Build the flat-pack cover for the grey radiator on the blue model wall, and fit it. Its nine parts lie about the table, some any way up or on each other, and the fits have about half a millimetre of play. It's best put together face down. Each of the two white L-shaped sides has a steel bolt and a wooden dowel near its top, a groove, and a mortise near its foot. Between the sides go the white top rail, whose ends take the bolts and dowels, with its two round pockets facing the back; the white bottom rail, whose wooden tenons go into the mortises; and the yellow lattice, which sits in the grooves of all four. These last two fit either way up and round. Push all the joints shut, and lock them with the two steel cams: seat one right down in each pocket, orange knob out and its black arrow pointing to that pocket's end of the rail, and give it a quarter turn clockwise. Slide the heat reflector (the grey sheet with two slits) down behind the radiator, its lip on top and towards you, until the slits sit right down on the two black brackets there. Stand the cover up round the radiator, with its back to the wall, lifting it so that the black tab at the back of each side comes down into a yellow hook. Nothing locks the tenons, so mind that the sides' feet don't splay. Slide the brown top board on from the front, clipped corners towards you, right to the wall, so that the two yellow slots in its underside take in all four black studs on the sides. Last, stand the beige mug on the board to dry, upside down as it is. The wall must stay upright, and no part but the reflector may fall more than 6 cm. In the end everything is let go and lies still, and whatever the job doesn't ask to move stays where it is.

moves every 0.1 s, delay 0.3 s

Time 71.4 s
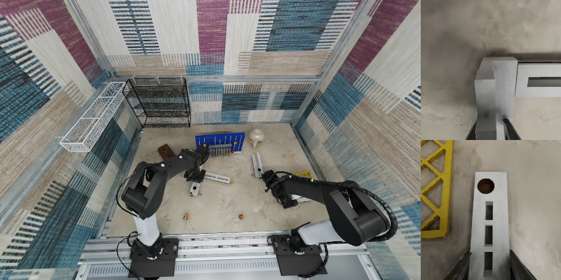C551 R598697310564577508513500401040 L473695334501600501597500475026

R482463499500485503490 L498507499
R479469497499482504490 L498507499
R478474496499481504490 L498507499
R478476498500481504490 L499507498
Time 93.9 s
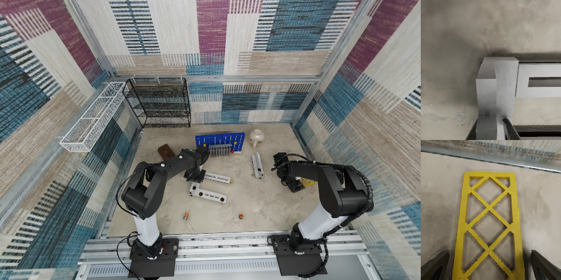C551 R613698335567573513519499402090 L473695334500600502597500474026

R499503500 L499507498
R499503499 L499507498
R499502499 L499507498
R498502499 L499507498
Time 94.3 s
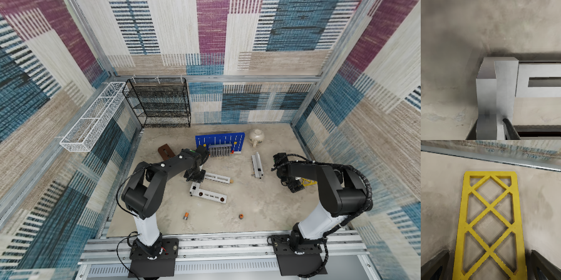C551 R613698335567573513519500402090 L473695334500600502597500474026

R498502500 L499507498
R498503500 L499507498
R498503500 L499507498
R498502500 L499507498
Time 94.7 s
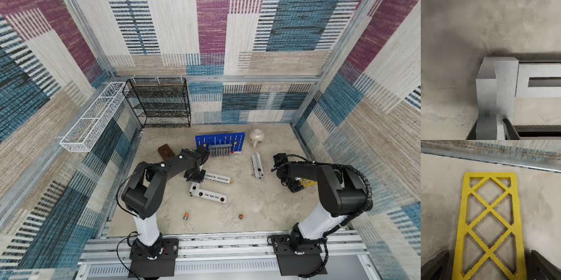C551 R613698335568572514519500402090 L473695334500600502597500474026

R498502500 L500507498
R498502499 L500507498
R498502500 L499507498
R498502500 L499507498
R498502500 L499507498
R498502500 L499507498
R498502500 L499507498
R498502500 L499507498
R498502500 L499507498
R499502500 L499507498
R498502500 L499507498
R498502500 L499507498
R498502500 L499507498
R498502500 L499507498
R498502500500499502460 L499507498
R498502500500499502460 L499507498
R498502499500500502460 L499507498
R498502499500500502460 L499507498
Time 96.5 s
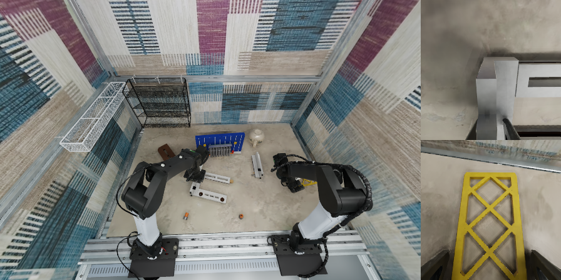C551 R613698335568572514520500402077 L473695334500600502597500474026

R498502499500500502460 L499507498
R498488499500499502490 L500507498
R498474498 L500507498
R494464494499494503490 L499507498
